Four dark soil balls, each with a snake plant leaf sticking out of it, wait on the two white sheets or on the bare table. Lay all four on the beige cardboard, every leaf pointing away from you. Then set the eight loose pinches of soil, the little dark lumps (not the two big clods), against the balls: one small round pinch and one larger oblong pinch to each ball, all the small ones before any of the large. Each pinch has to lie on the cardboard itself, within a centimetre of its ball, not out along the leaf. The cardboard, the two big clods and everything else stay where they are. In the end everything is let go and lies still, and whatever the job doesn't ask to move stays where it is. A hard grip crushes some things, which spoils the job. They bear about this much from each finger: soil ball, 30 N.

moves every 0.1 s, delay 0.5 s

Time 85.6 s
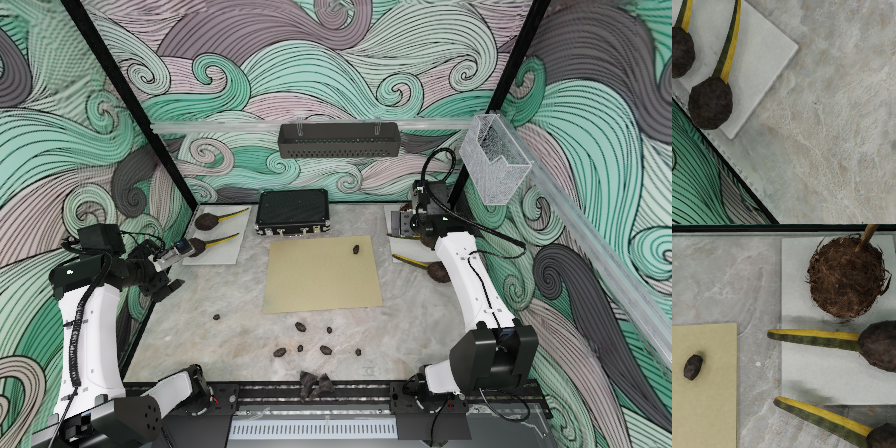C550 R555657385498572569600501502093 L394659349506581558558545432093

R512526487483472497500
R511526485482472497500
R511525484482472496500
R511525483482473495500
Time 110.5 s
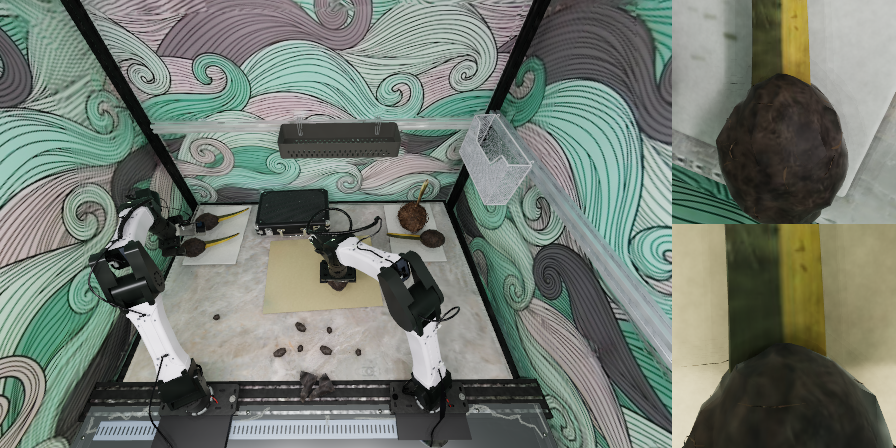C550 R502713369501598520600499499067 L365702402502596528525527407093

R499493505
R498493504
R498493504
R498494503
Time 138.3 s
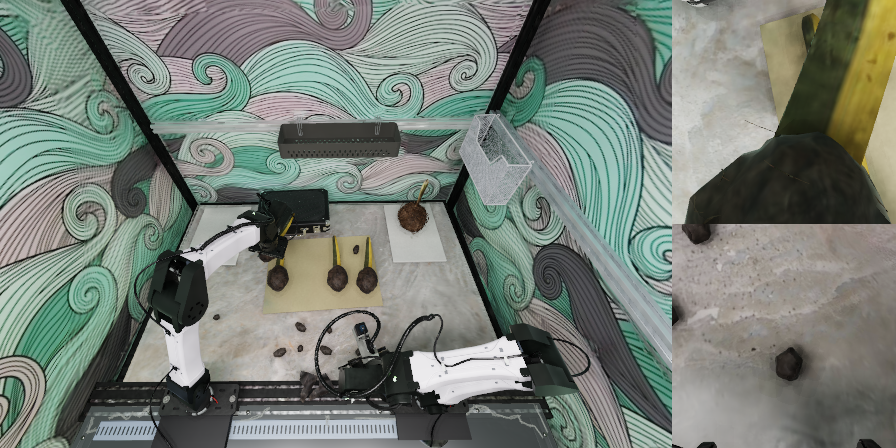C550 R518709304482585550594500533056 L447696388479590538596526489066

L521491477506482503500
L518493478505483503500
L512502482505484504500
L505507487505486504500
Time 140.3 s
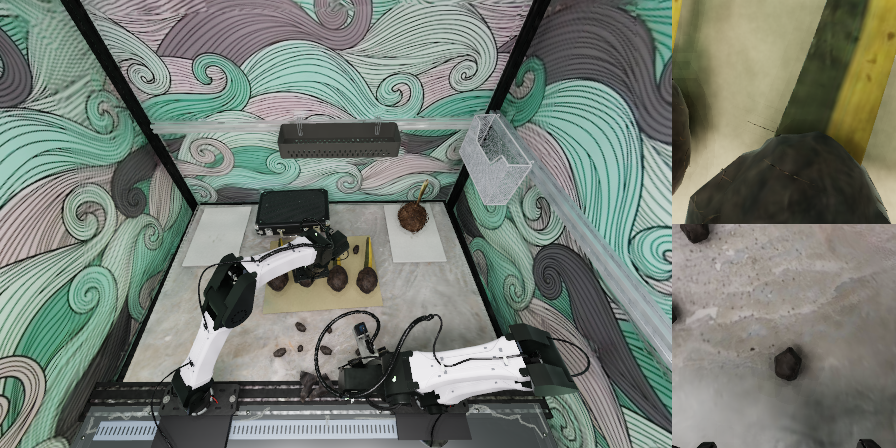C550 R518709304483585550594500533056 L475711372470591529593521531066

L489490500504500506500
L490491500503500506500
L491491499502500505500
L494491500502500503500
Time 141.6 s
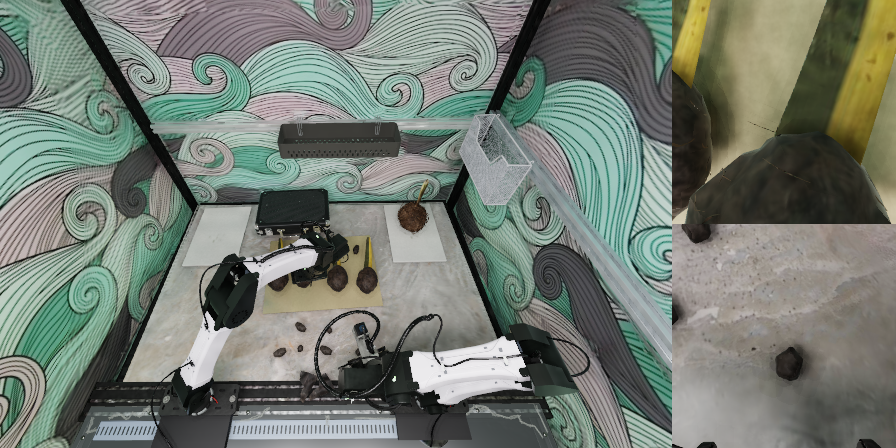C550 R518709304483585549594500533056 L472711372464588531591526532066

L501502500
L501502500
hold
hold
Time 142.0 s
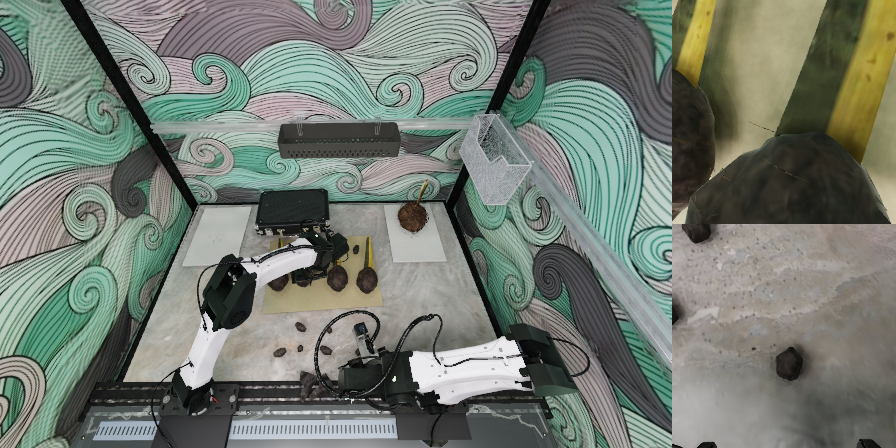C550 R518709304483585549594500533056 L472709372465588532592525532066

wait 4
L501506500
L501510500
L501514500
L501518501
L502519501
L502519502
L502519502
L502519501
R500504504 L502517501
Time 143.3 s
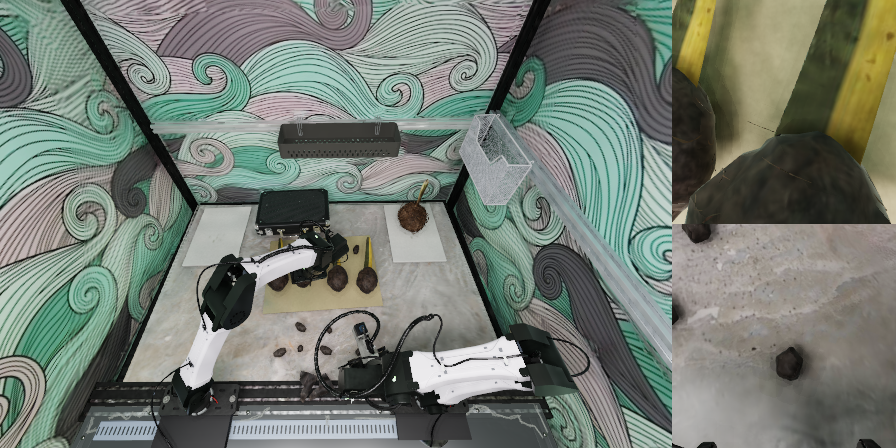C550 R518709304483585549594500533056 L472711371465588532591525532066

R499508507 L502515501
R499514511 L501514501
R500520512 L501514501
R500523512 L501514500
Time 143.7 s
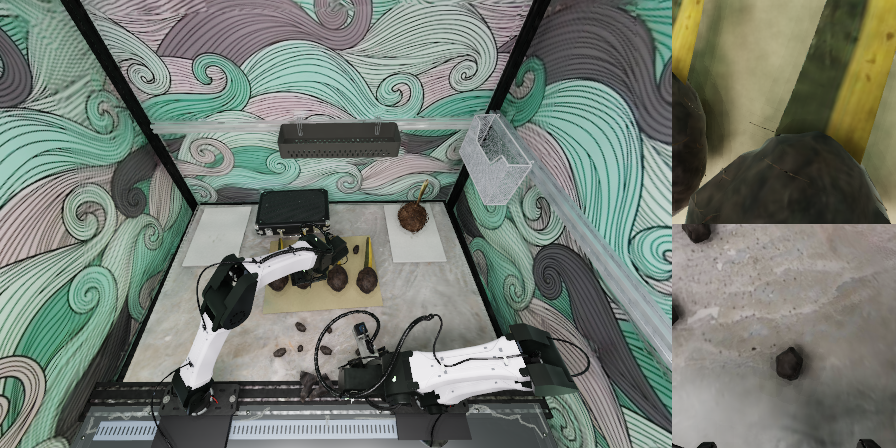C550 R518709304483585549594500533056 L472713371465588533592524532066

R498522510 L501514500
R496520509 L500513500498500501521
R496518508 L499510499499500501521
R497517507 L500504498499500501512
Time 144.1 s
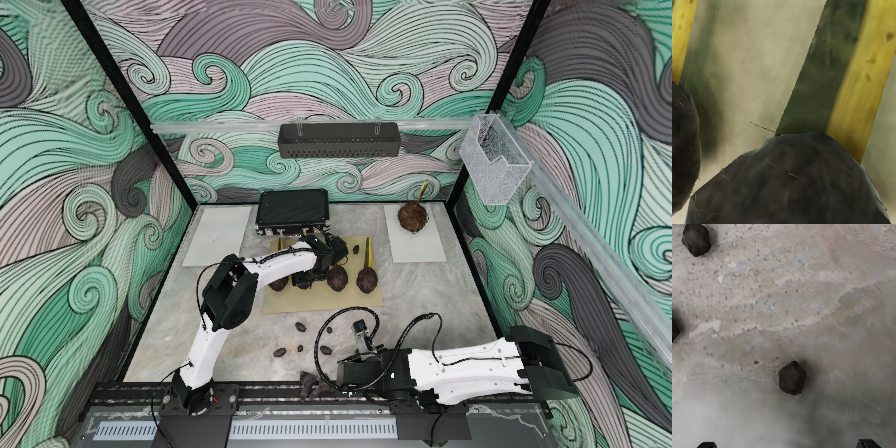C550 R517711307483585550595501531056 L472713372466588533592523532066

R497516506 L500502497
R498515505 L503493494
R499514504 L507484490
R500511503 L512472486498501500500
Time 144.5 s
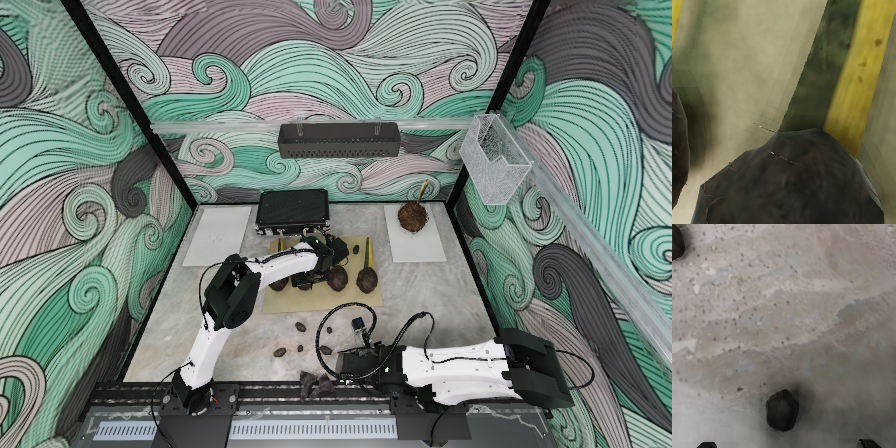C550 R517717311484585549595499532056 L472715372466588533592524532086

R501510502 L514463483499502500500
R502508501500499500495 L509463474499508500500
R504507500500499499495 L503465467499514499500
R505506499500499499492 L495469461500520498500
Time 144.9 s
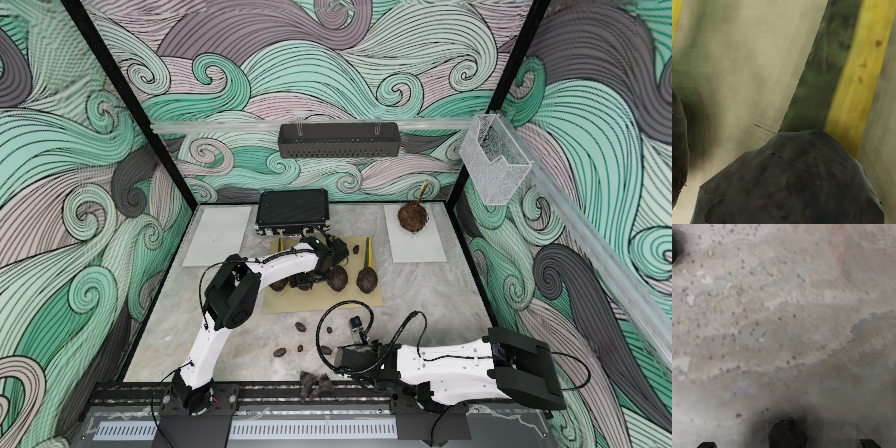C550 R515720313483585549595500532056 L473714371465588533592524532086

R506507499500499498492 L494472461502524495500
R506507499500499498492 L496480466503527493495
R505505499500500498492 L500488470504528492495
R503502499500500499492 L502494473503529491492
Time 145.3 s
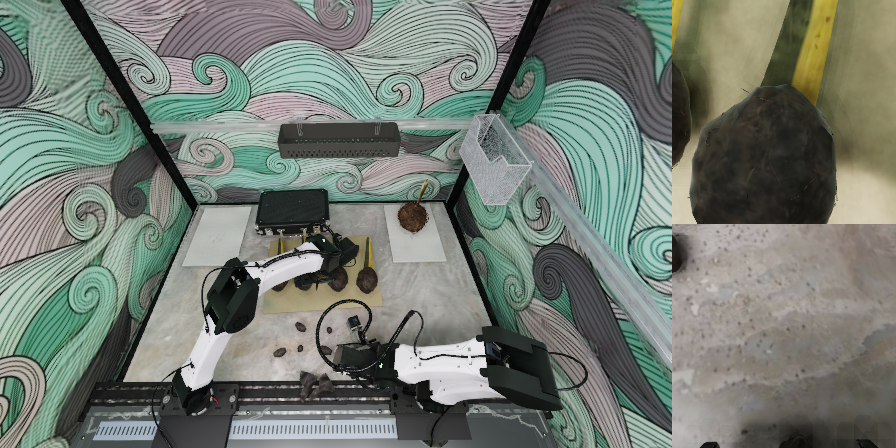C550 R514721314482585550594501533052 L477707365467588535593524526086

R501501500500500500492 L504495474503529490494
R501501500500500500492 L506495474502530489494
R501500500500500500492 L508494474501530488500
R500499500500500500492 L509494473500531489495
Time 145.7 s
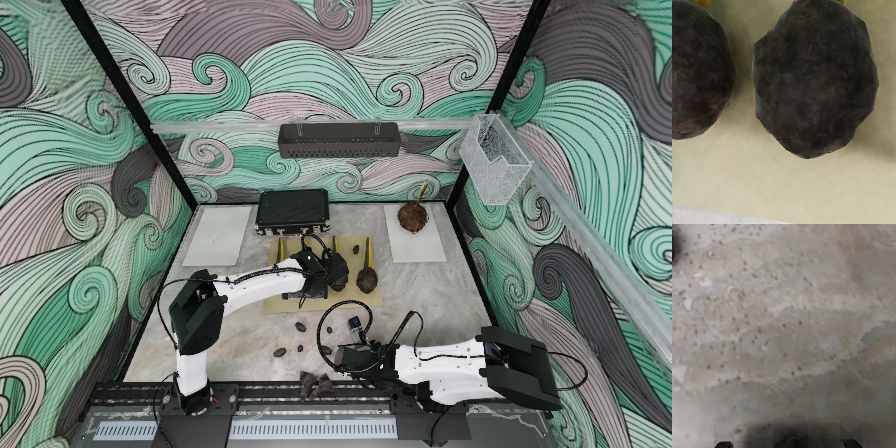C550 R515722313482585549594500534040 L472702351477588542597523504082

R500499500500500500492 L509495471500531489500
R500494500500500500492 L509495469500532489494
R500489500500500500492 L508496468499532489500
R500477501500500500492 L508495467498532489495
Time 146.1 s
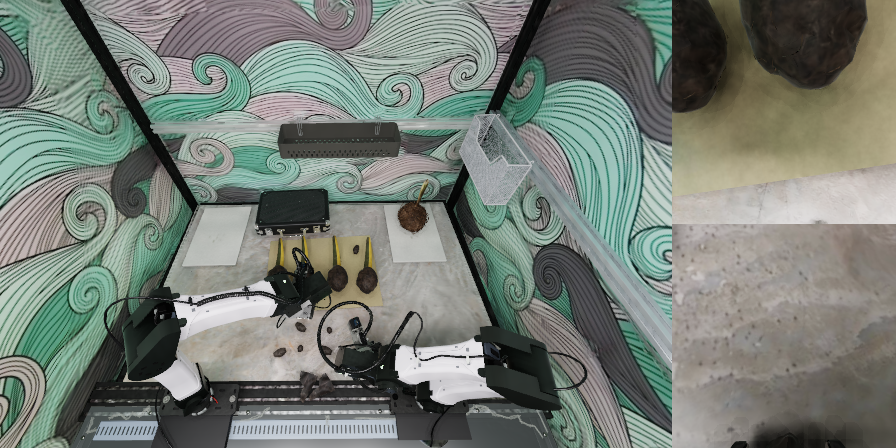C550 R515723313483585549594500534029 L467703342493588548596519479074

R500466503501500501492 L507495465498532490500
R505463513502499501493 L506497462498533490495
R514468520503498500494 L505498459497533490500
R522478527503496498495 L506502457497532490495
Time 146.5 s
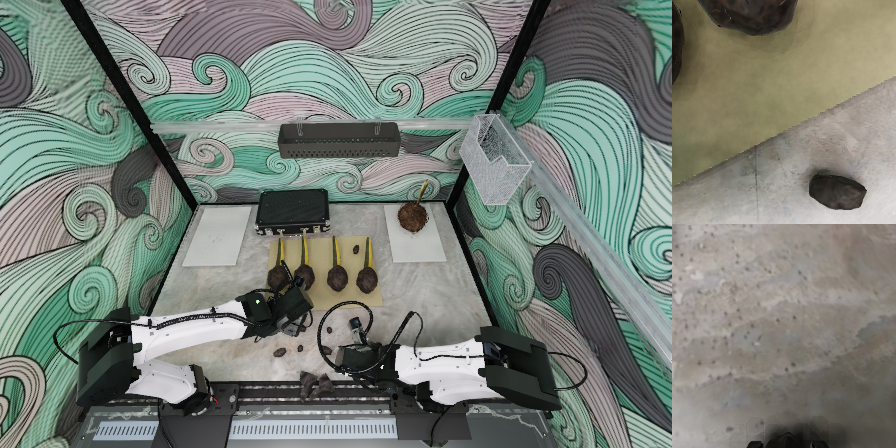C550 R516722313483585549594499534017 L465703332511588547588514454067

R522484528504493498506 L507506456496531491500
R520488530505491498500 L513510469497525492500
R518492531506488499500 L517512483497518493500
R514494530506487500500 L522511493498513492500
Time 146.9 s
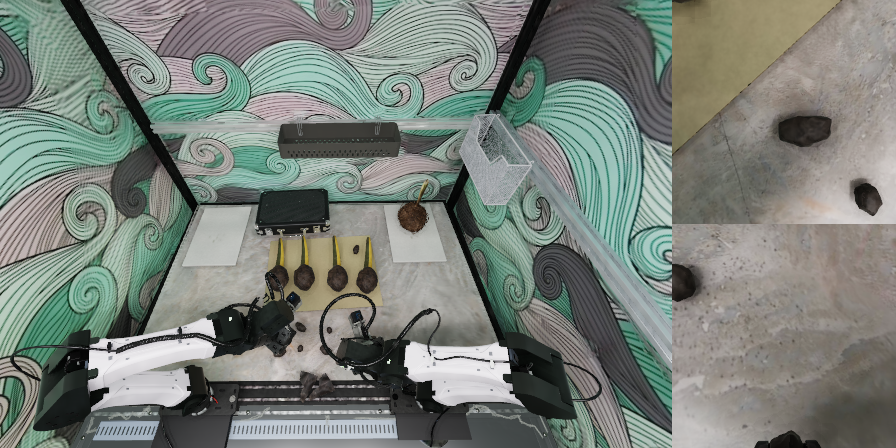C550 R517712317480583552595503531014 L462704322528587540573508432061

R511492532507486501500 L521504496499510492500
R507489534508485503500 L519497497500508492500
R504489535508485504500 L517491498500506492500
R497491524507486503500 L514492497500505493500
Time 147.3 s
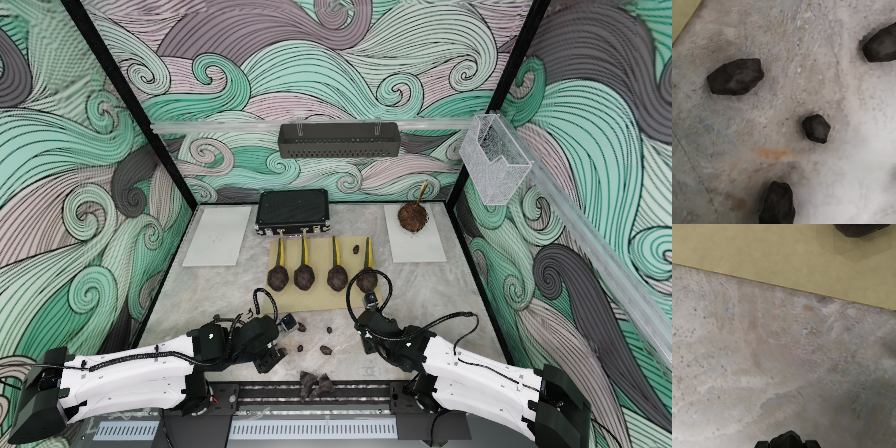C550 R527708329482581556596501529014 L461709313538588530556504417059

R492494522506487503500 L512493497499505493500
R490494521507488504500 L512493497499505494500
R494494524507492504500 L510494497499504495500
R495493523507493504500 L506496499499502496500
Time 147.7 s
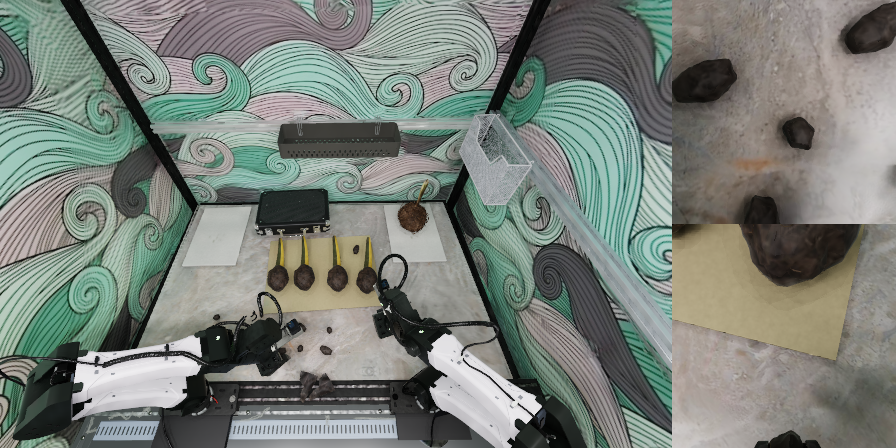C550 R536707339480578560595500532014 L463711312540587528552503415059

R492495519507494504500 L504497500
R490495516507495504500 L502497500
R489496514506495504500
R490499512505496503500
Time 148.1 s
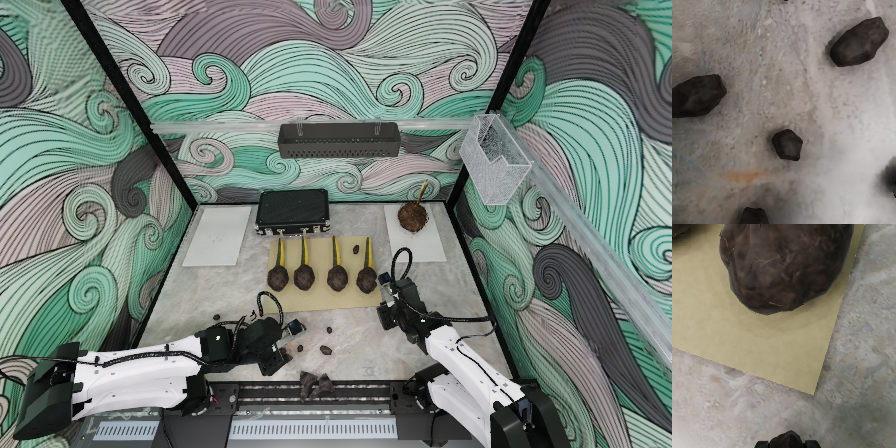C550 R537709344476578558592499538014 L465711312544586526550501413059

R491500511504497503500
R493499509504498503500
R493497508504498503500
R493497507503498503500
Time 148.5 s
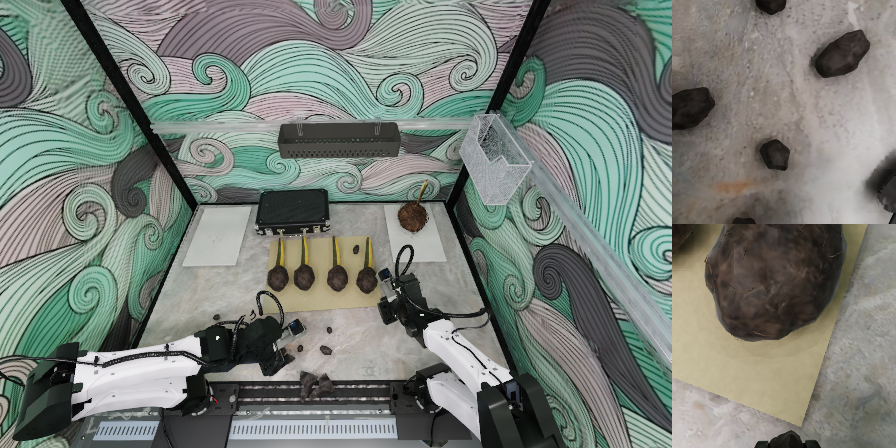C550 R536710348474576559591499541014 L466710311546585525548499413059

R493497506503498503500
R494497505502498503500
R494495504503498503500
R494496504502498502500
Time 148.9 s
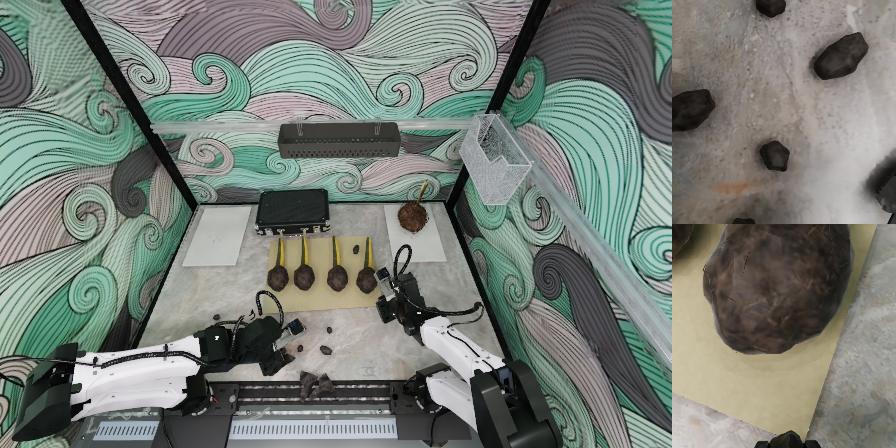C550 R536711350473575560591499542014 L466710311547585525548499413059

R495496504502498502500
R495496503502498502500
R495496503502498502500
R496496503
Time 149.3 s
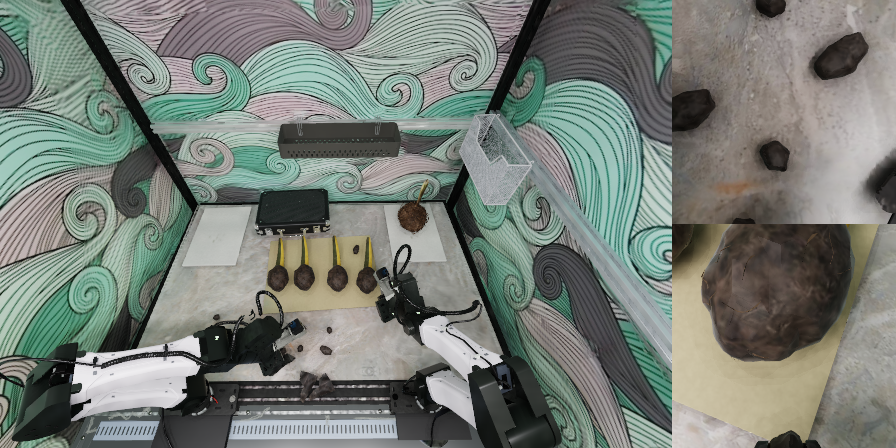C550 R535711350473575560591499542014 L466710311547585525548499413059

R497498502
R499499501
hold
hold
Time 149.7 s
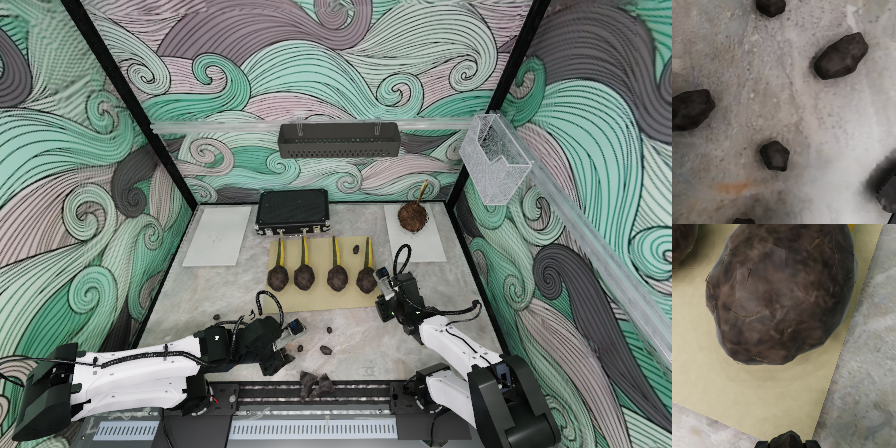C550 R535711351471574561590500543014 L466710311546585525548499413059

hold
hold
R498502503 L502504502
R496506505 L504508504
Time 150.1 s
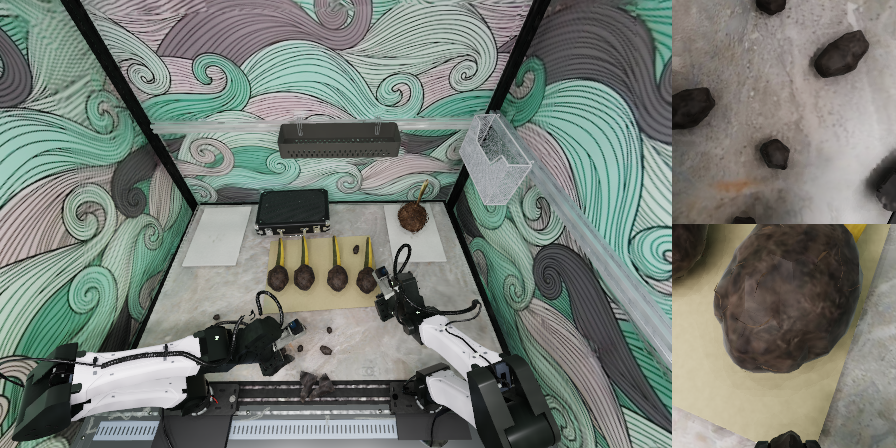C550 R534711351470573561590500544014 L466710311546585525548499413059

R493511508 L507514507
R492513511 L510519509
R491512512 L511520509
R493511512503502501500 L512518508502502498500
R495508512503503501500 L513515507502502497500
R496507511503503501500 L512513506502502497500
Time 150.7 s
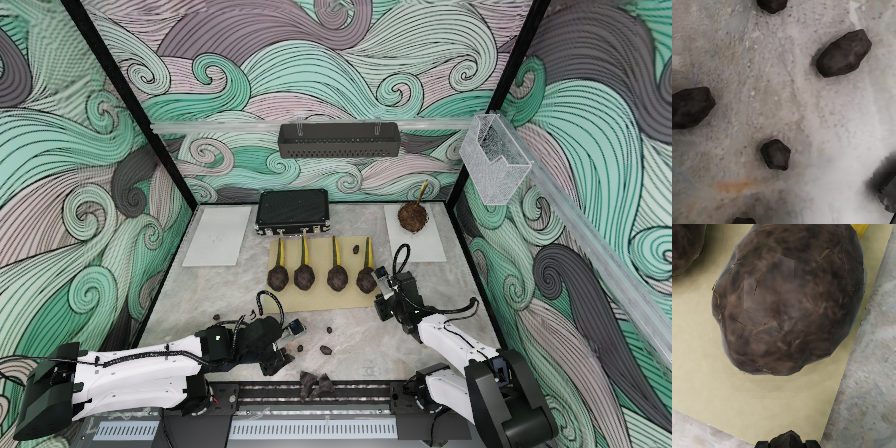C550 R533713352470574560590500544014 L466711312545586525549499413059

R497507508502502501500 L511512506502502497500
R497507507 L510512505502502498500
R498506506 L509512505502502498500
R498506505 L508511504502502498500
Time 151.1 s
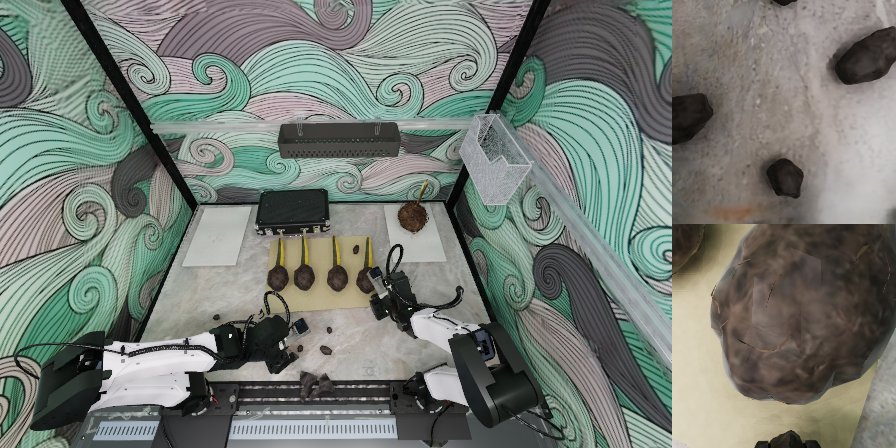C550 R531718355469574559589500546014 L468717314544586525550499414059

R499503503 L505509503502502499500
R500501502 L504507502
L502505502501502499495
L501505501501502500495
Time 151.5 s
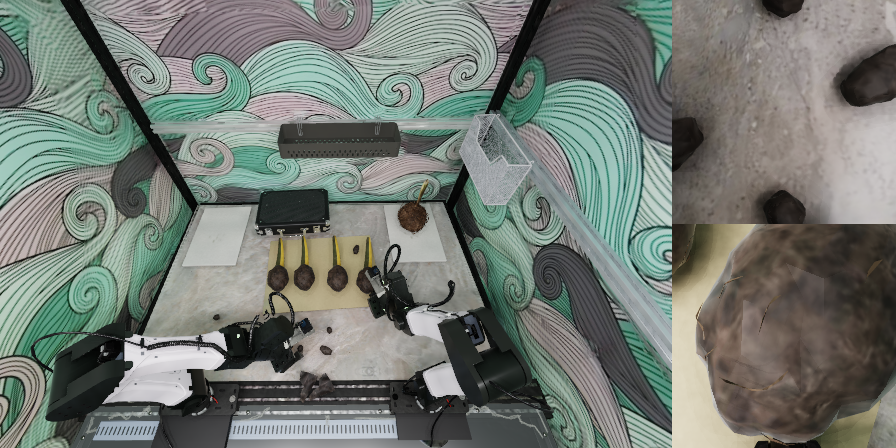C550 R530720357469574560589500546014 L471721315544586525550499414059

L500504500501502500490
L499505500501502500490
L499505500501502500490
L499505500500502501490
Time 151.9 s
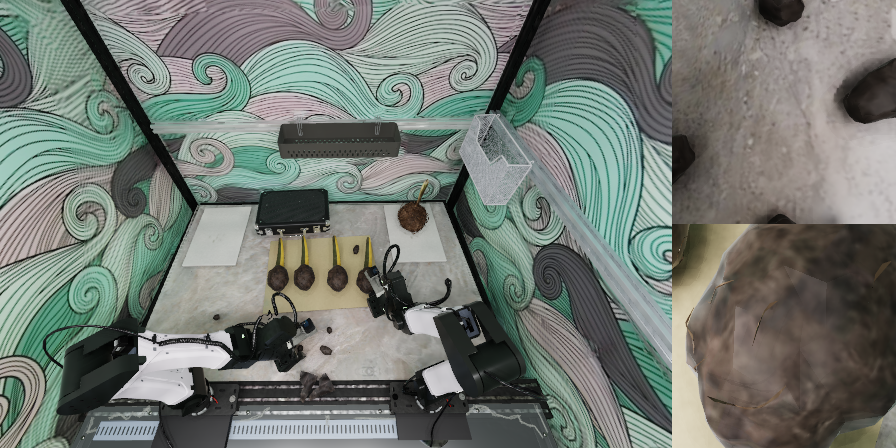C550 R529721358469573560589500546014 L473722316545585526550499414057

L500503500500501500490
L501500500500501500490
L501499500500500499490
L500500499500500500490
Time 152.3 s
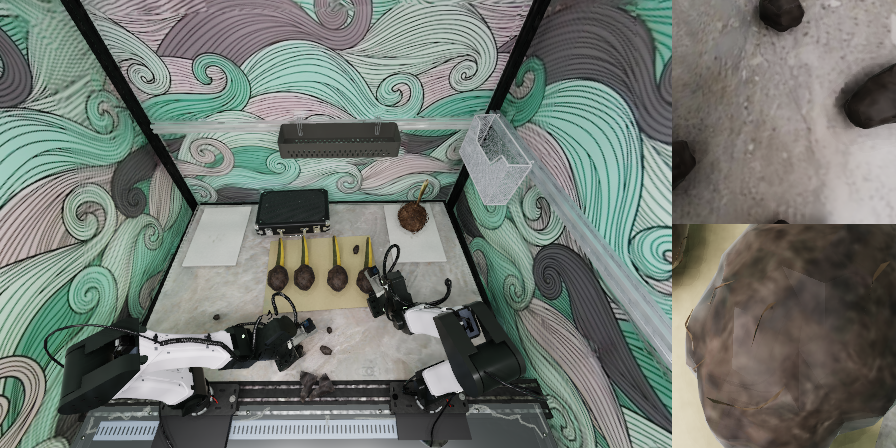C550 R529721358469573561589500545014 L473722316546585526550500413043

L500500500500500500490
L499500500500500500490
L499500500500500500490
L499500500500500500491
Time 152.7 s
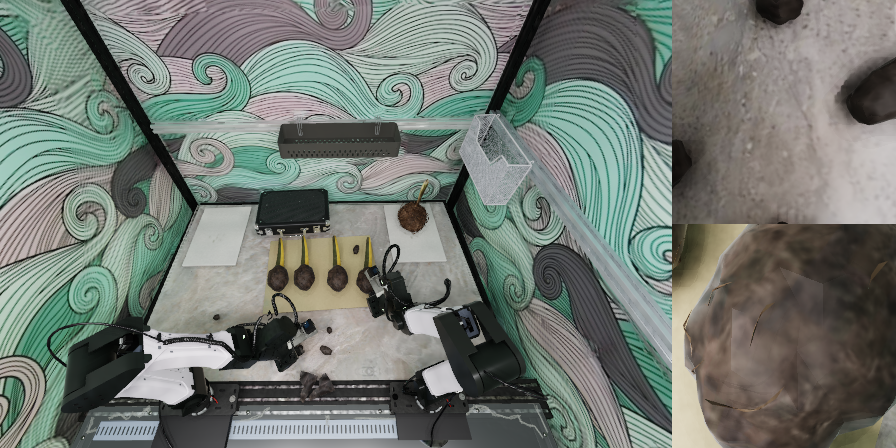C550 R529721358469573561590501544014 L473723316546585526549500413028

L499500500500500500492
L499500500500500500495
L499500500500500500495
L499500500500500500505
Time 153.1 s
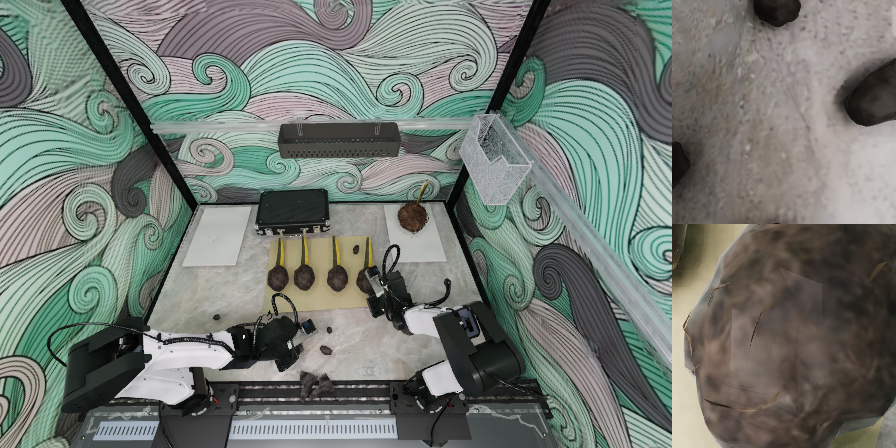C550 R529721358469573561590501544014 L473723316546585526549500413016

hold
R500500500500500500521
R500500500500500500521
R499500499500500500513
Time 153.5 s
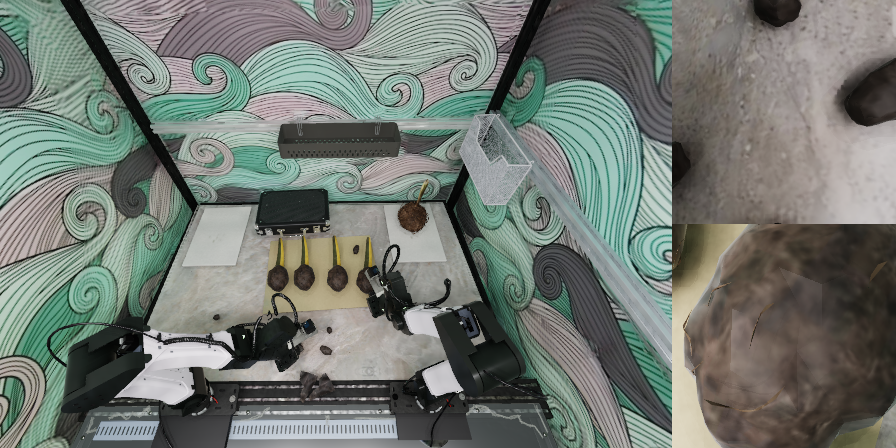C550 R529721358469573561590501544014 L473723316546585526549500413016

R498501498
R499501498
R499501498
R500500497
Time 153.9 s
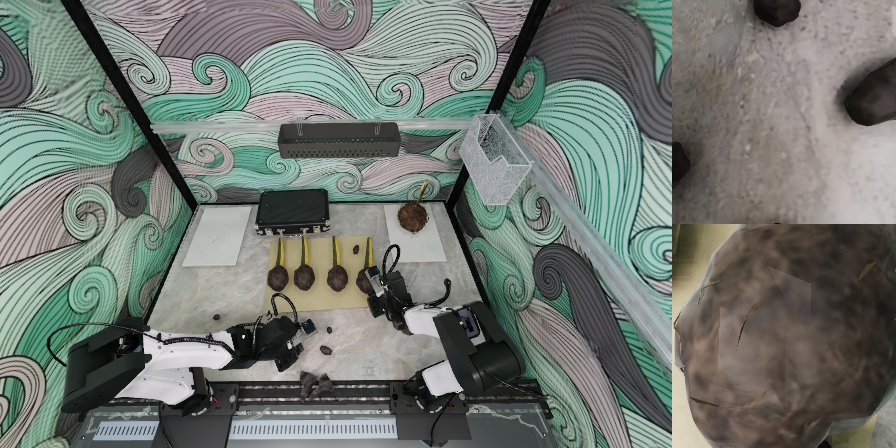C550 R530721359471573562590499543034 L473723316547585525548500413016

R500499496
R505488487
R509477478
R509475477
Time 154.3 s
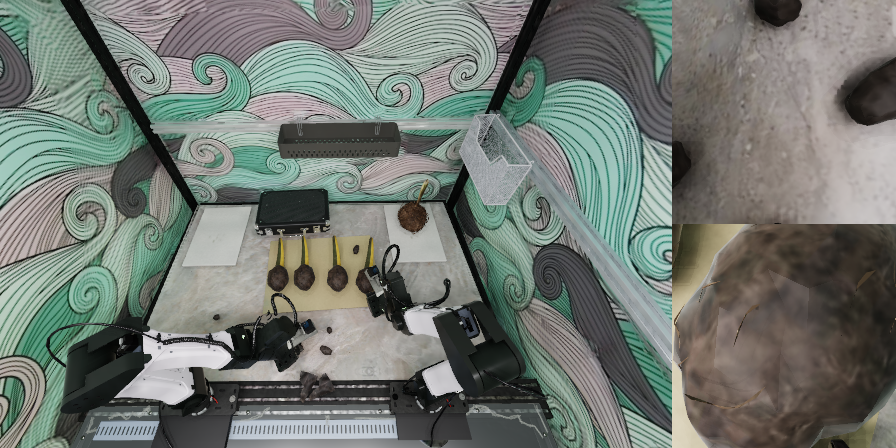C550 R530721358471573562590499543034 L473723316547585526549500413016

R504480471495502499500 L500498500
R498492463490505497500 L500497499
R488496458488508497500 L500485501
R483495461489512497500 L500474503500498500500
R484494467490516496500 L502464505
R485494472491521496508 L501464519502494497500
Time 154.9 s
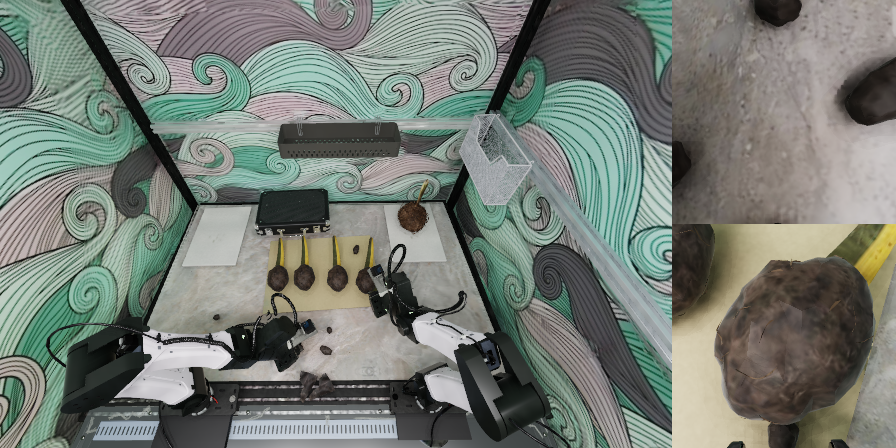C550 R531710355469568567590499543034 L473723316547585526549500413016

R486493476492523496508 L495472530502490497500
R487495478493524495500 L489480536502488497500
R487494478494525495505 L490483538503488496500
R487492478495525496505 L494481540505488494500
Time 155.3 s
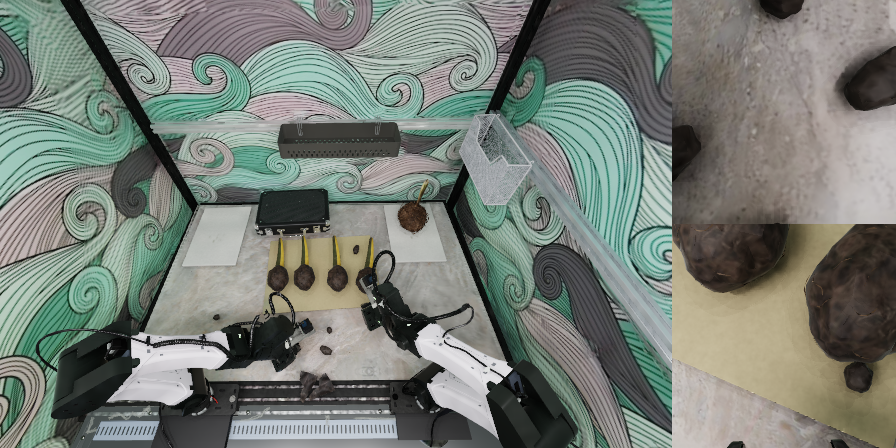C550 R520708341469574560590502544034 L472718316546585526549500413016

R487491479496524496500 L497480543506487492500
R487492480497523496506 L501480546507487491500
R488493481498521495506 L504481548508488491500
R491494483498518495500 L506483545508490492500
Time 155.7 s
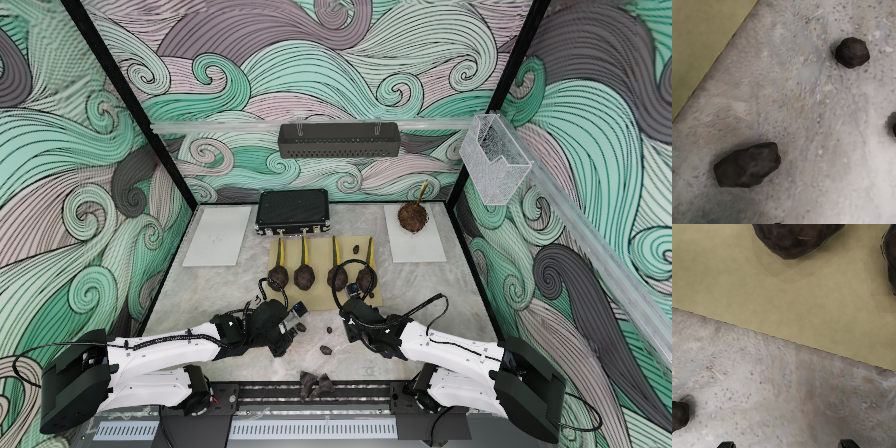C550 R509707332479580556595503532043 L467712327544583534561500421016

R497494487499516495500 L508484539508492492500
R502497495500513495500 L511487534508494493500
R505501500501510494500 L513490530507495493500
R506503503502508494500 L514492527507496494500
